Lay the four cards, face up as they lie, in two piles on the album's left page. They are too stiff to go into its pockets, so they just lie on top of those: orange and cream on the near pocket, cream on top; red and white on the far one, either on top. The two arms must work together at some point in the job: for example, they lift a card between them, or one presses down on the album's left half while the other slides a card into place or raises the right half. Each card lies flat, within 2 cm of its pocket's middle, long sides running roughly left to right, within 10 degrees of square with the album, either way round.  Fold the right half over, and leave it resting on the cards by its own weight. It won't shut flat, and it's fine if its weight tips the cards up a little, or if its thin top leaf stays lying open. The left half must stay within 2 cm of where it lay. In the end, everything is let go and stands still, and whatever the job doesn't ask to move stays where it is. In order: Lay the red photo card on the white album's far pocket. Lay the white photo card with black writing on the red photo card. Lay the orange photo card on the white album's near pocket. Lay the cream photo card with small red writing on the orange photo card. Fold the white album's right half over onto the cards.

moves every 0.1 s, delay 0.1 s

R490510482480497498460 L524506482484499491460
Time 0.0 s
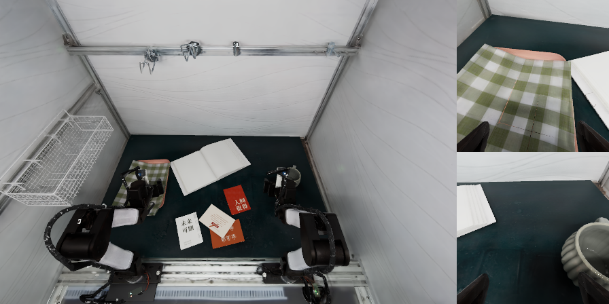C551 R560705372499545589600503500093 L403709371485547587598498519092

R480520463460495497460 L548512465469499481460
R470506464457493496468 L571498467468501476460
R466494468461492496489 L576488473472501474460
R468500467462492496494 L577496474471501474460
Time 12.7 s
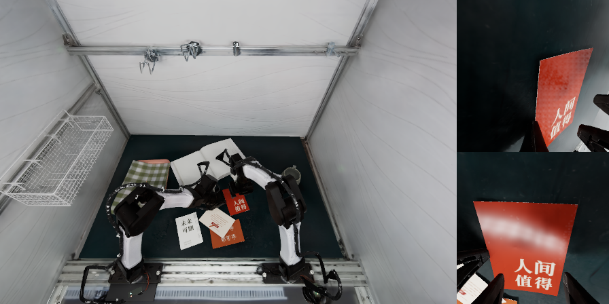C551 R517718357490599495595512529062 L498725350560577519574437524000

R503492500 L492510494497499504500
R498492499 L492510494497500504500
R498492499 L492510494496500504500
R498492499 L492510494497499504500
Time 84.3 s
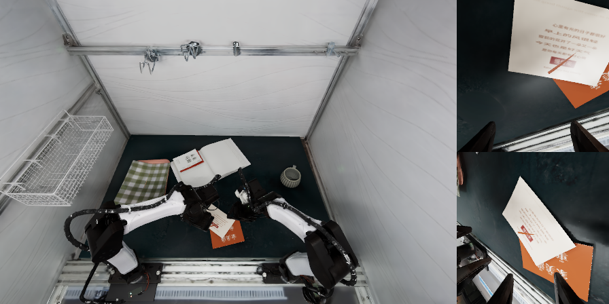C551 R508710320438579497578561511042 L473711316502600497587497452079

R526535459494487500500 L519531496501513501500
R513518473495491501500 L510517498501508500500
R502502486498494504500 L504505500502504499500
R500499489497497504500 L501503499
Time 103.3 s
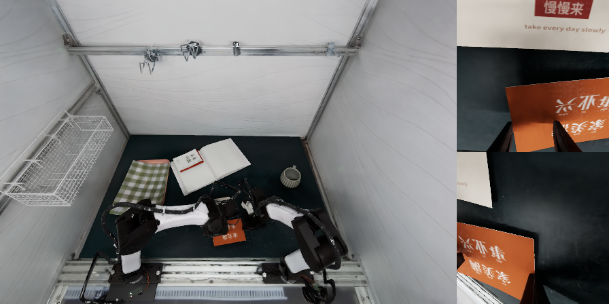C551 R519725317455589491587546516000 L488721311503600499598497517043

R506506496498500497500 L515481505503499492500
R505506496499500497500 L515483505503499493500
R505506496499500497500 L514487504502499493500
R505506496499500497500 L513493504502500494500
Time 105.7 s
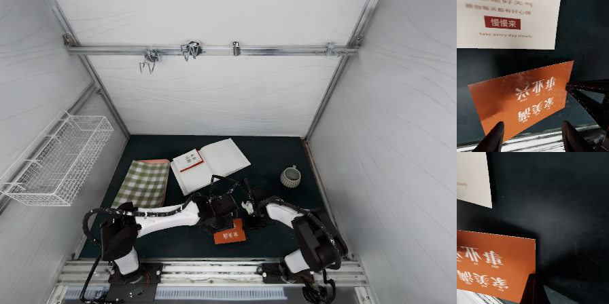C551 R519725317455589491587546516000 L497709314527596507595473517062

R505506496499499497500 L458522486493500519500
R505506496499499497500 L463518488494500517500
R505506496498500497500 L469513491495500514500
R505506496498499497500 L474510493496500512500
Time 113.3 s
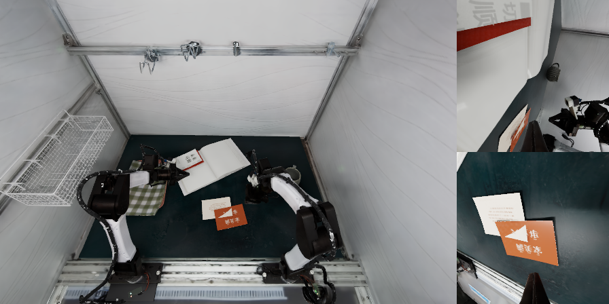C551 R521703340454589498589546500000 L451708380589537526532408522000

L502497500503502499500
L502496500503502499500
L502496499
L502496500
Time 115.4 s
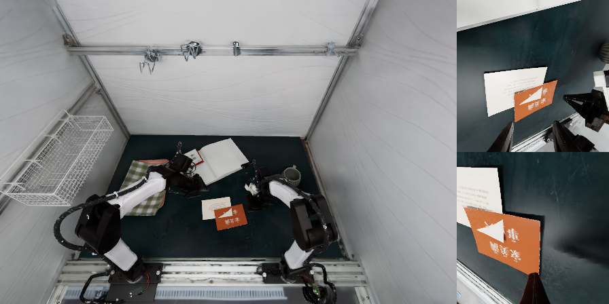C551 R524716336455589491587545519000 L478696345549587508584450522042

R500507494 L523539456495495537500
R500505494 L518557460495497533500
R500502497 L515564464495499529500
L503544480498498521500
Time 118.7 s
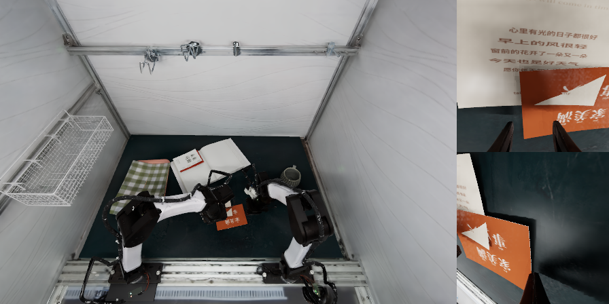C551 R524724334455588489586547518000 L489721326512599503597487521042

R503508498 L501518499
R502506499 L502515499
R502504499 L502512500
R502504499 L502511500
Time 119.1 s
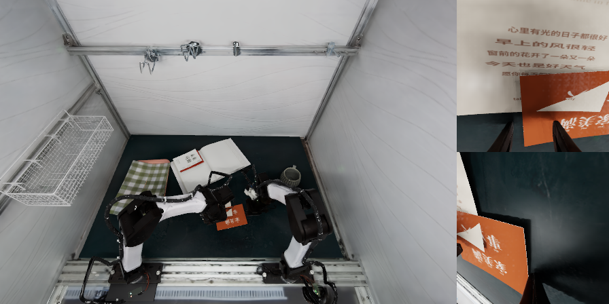C551 R524725334455588489587547518000 L489723326512599503597487521042

R502504499 L501511499
R502503499 L501511499
R502503498 L501509499
R502502498 L501506499
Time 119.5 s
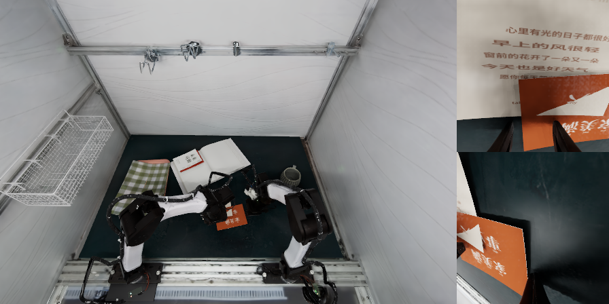C551 R524725334455589489587547518000 L489724326512599503597488521042

R502502498 L501506499
R502502499 L501506499
R502502499 L501506499
R502502499 L501506499
R502502499 L501506499
R501502499 L501506499
R501502499 L501506499
R501502499 L501506499
R501502499 L501506499
R501502499 L500506500
R501502499 L500506500
R501504499 L501506500
R501506499 L501506499
R501506499 L501506499
R501506499 L501505500
R502506499 L500506500
R502506499 L500506500
R501505499 L501506499
R501506498 L501506499
R501505499 L501506499
R502505499 L500506500
R501506499 L500506500
R501505499 L501506500
R501506499 L501506499
R502506499 L501506499
R501505499 L501506500
R502506498 L504505500498499501500
R504506498499500498500 L507504501
R504506498 L510504501
R505506497499500497500 L513504503
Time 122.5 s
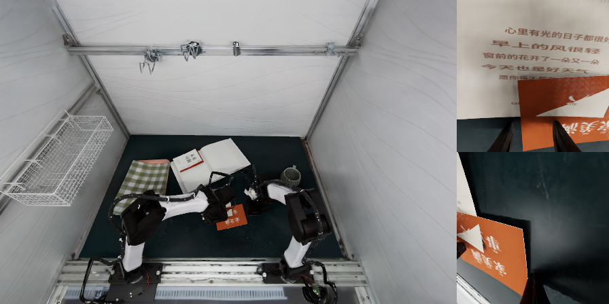C551 R524725334455588489587547518000 L490725327510600501597490522043

R505506497499500497500 L514504503
R505506497 L516504503
R505506497499500497500 L517504502
R505506497499500497500 L517504502
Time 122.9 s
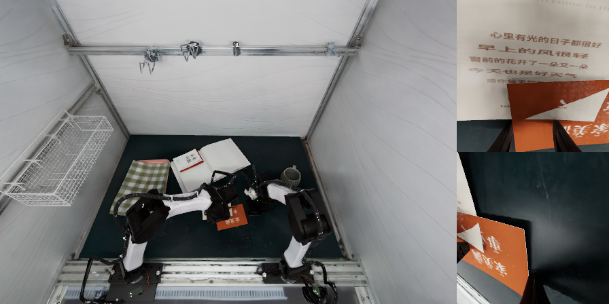C551 R524725334455588489587547518000 L492725328509600501597491522043

R505506497499500497500 L515503502
R505506497499500497500 L514502502
R505506497 L514501502501501497500
R505506497499500497500 L514500502502501497500
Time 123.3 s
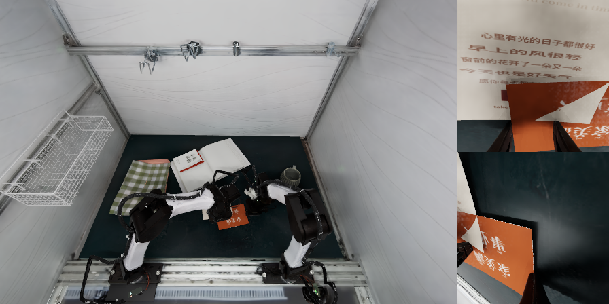C551 R524725334455588489587547518000 L493725328507600500597494523043

R505506497499500497500 L514499502502501496500
R505506497499500497500 L514497501502501496500
R505506497499500497500 L513494501501501496500
R505506497499500497500 L512491500501501497500
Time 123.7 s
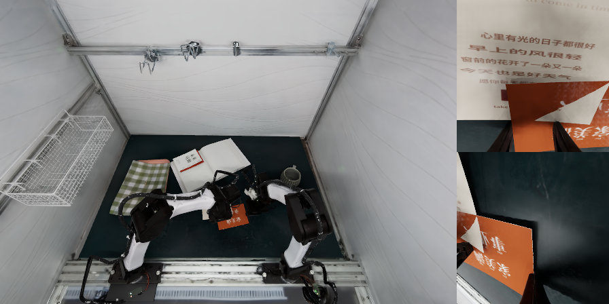C551 R524725334455588489587547518000 L493725328506600501597494522043

R505506497499500497500 L512485500500501497500
R505506497499500497500 L512479500500501497500
R505506497499500497500 L514473502501501495500
R505506497499500497500 L516468504503500494500
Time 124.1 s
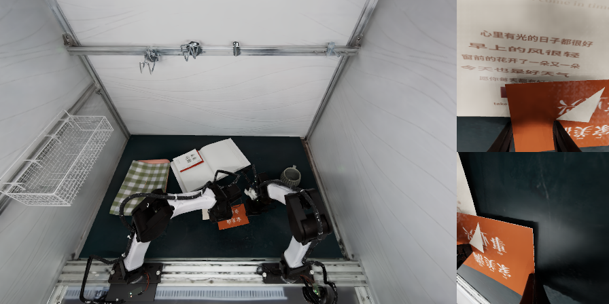C551 R524725334455588489587547518000 L493723328504600499597496522043

R505506497499500497500 L515472504503500493500
R505506497 L515475503503500493500
R505506497499500497500 L515478503503501493500
R505506497499500497500 L515478503503501493500
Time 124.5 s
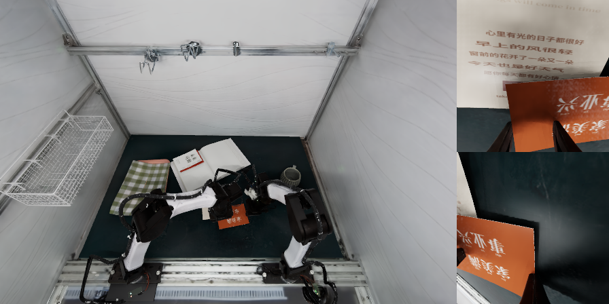C551 R524725334455588489587547518000 L493722328504600499597497522043

R505506497499500497500 L515478504503501493500
R505506497499500497500 L515479504503501493500
R505506497499500497500 L514481504503500493500
R505506497499500497500 L513484503503500493500
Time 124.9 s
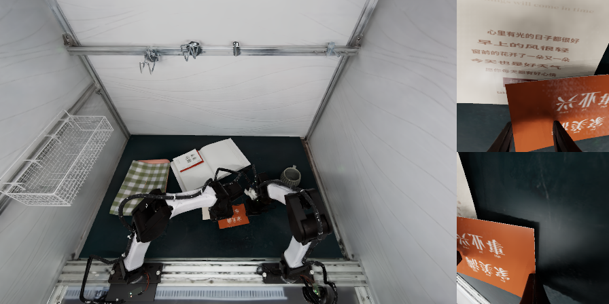C551 R524725334455588489587547518000 L494720328504600499597497522043

R505506497499500497500 L513487504503500493500
R505506497 L512491504503500494500
R505506497499500497500 L510496504502500495500
R504506497 L509499503502500496500
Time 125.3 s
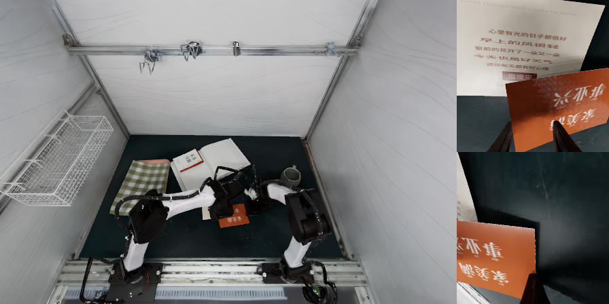C551 R524725334455588489587547518000 L495716328506600500597494522043

R504506497 L509499503501501496500
R504506497 L509500503501501496500
R505506497499500497500 L509500503501501496500
R505506497499500497500 L508499503501501496500
R505506497499500497500 L508499503501501496500
R505506497 L508500503501500496500
R504506497 L508500503501500497500
R504506497 L507500502501500497500
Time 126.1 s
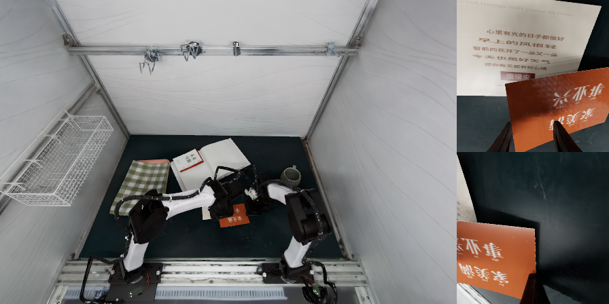C551 R524725334455589489587546517000 L495716328507600501597493522044

R504506497 L506500502
R504506497 L506500502
R504506497 L506500502
R504506497 L506500502
R504506497 L506500502
R504506497 L506500502
R504506497 L505500502
R504506497 L506500502
R504506497 L505500502
R504506497 L505500502
R504506497 L494497499501501498518
R504506497 L482494496501501498518
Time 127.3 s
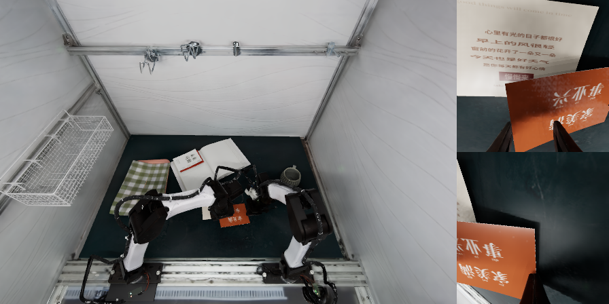C551 R524725334455589489587546517000 L496716328509600501597491522051

R503506497 L479496495500500499510
R503506497 L475502494499500504500
R503506497 L473511494496499509500
R503506497 L471517492495499512500
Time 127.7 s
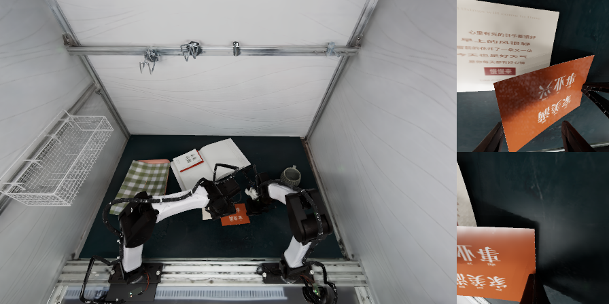C551 R524725334455589489587546517000 L499711329521598506596479520061

R503506497 L471518493495499513500
R503506497 L471518492495499513500
R503506497 L472517492495499512500
R503506497 L472515492495499512500
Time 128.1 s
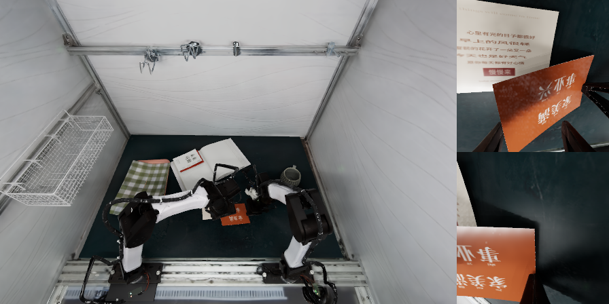C551 R524725334455589489587546517000 L499712329521598505596478520061

R503506497 L473513492495499512500
R503506497 L477509492495499511500
R503506497 L480508492496500510500
R503506497 L483507492497500509500
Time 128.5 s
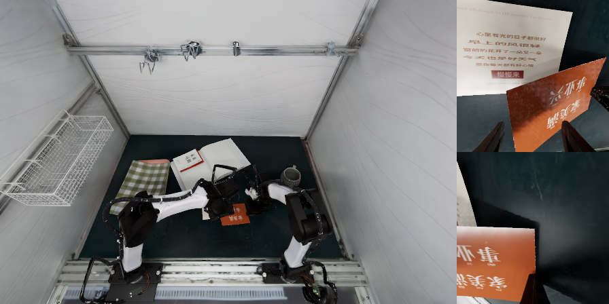C551 R524725334455589489587546517000 L496713328517598504596483521061

R503506497 L487505494497500507500
R503506497 L492503496498500504500
R503506497 L496501497
R503506497
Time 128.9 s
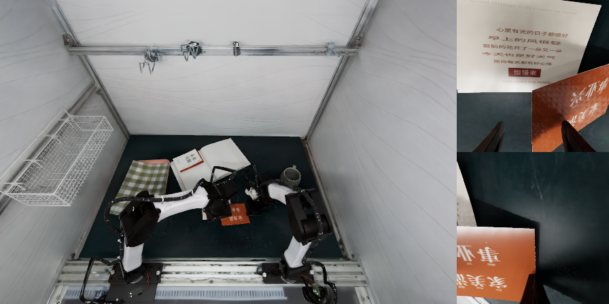C551 R524725334455589489587546517000 L492715327511599501597489521061

R503506497
R503506497
R503506497
R503506497
R503506497
R503506497
R503506497
R503506497
R503506497
R503506497 L512488505505501484500
R503506497 L523477510509502469500
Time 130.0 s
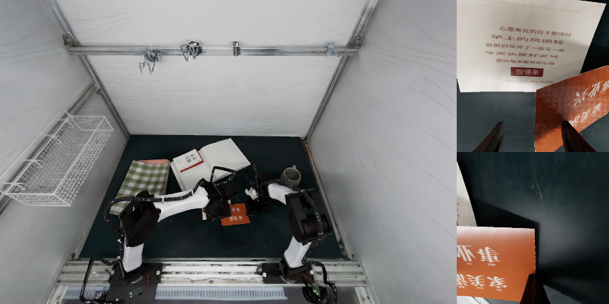C551 R524725334455589489587546517000 L492715327511599501597489521061

R503506497 L521473509511502461500
R503506497 L522467512513502457500
R503506497 L522472511513502458500
R503506497 L520477509513503460500
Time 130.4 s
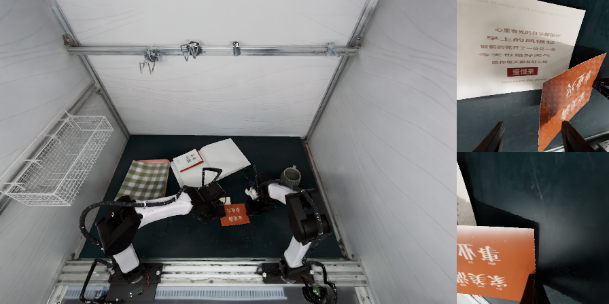C551 R524725334455589489587546517000 L490713327541591509589458520061

R503506497 L522479509512503462500
R503506497 L523477510512503462500
R503506497 L529473512512502463500
R503506497 L531471512512501465500
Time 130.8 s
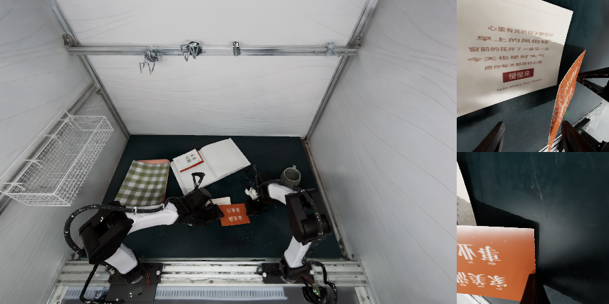C551 R524725334455589489587546517000 L490717327563577513574436518061

R503506497 L531476509509501472500
R503506497 L528484506506501479500
R503506497 L521488504503502486500
R503506497 L516489502502502490500
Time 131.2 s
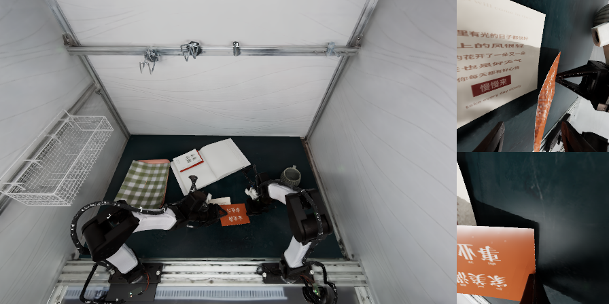C551 R524725334455589489587546517000 L495716328575564517562423516061

R503506497 L512486501502502492500
R503506497 L511487500502502493500
R503506497 L510489500502502494500
R503506497 L509490499502502494500
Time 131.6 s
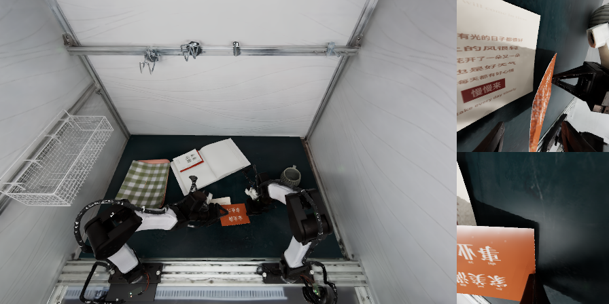C551 R524725334455589489587546517000 L496714329577562518560421516061

R503506497 L508491500501502495500
R503506497 L505495499501502497500
R503506497 L503498499
R503506497 L502499499
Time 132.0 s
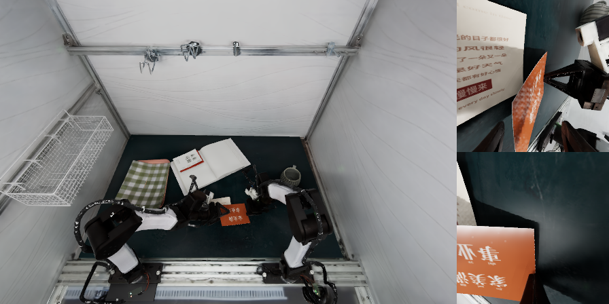C551 R524725334455589489587546517000 L498712329579558518557419514061

R503506497
R503506497
R503506497
R503506497
R501505498500500499500 L503494503502500494460
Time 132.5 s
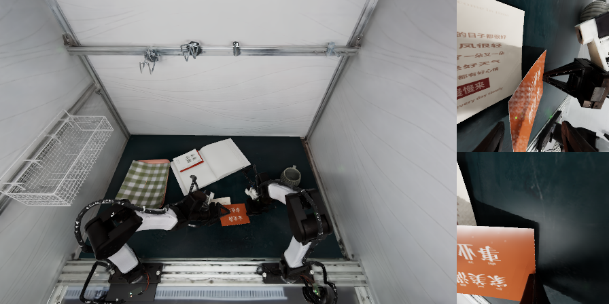C551 R524725334455589489587546517000 L498712329580558517556419514061

R498503500500500501500 L506489505505500488460
R499502500 L505490504506500485460
R500501500 L503492502505500484477
R502497501 L500494502505500485489
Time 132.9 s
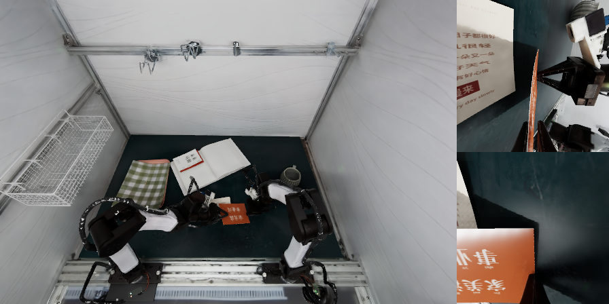C551 R524725334455589489587546517000 L500712328585549518548413511000

R504493501 L499496502504500486500
R505486501 L498499501503500490500
R508479503 L497501501502500492500
R509472504 L497501500501499496500
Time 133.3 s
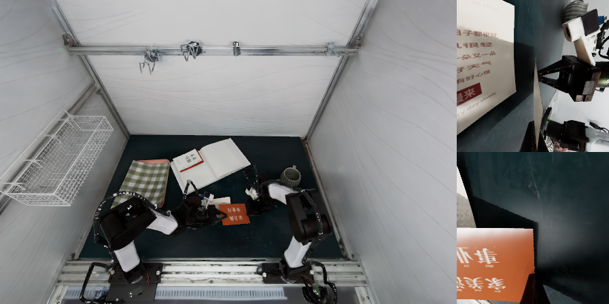C551 R526725334456589488588545516000 L499714328589541518540409509000

R508467506503499502500 L496502501
R501468509505498504500 L496501502
R497472509506498505500 L496501502
R495478508505498505500 L496501501
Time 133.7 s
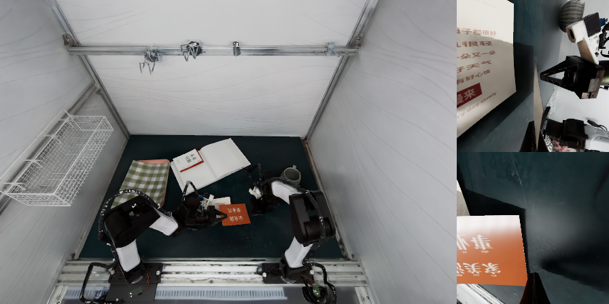C551 R529722333459590487589543515000 L499714328590540519539408509000

R494480508505498505500 L496501501
R494480510505499505500 L496501501
R493480511506499506500 L496501501
R494483510505499505500 L496501502
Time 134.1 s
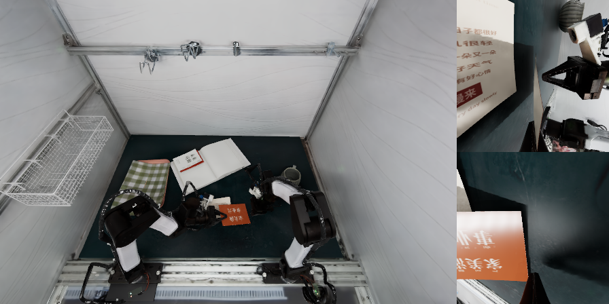C551 R530720334459590487589543517000 L499714328590539519538408509000

R494488505503499505500 L497500502
R495494501501500504500 L499500502
R497498499
hold
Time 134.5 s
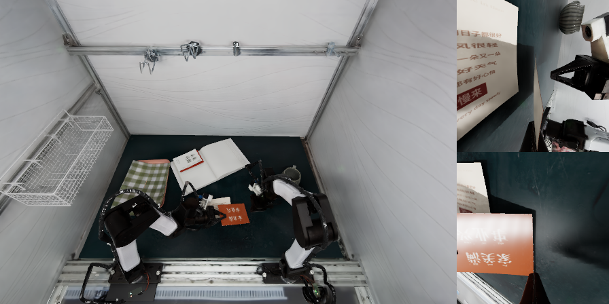C551 R528717336455589490587546519000 L498714328590539519538408509000

hold
hold
R500502499
R501502500
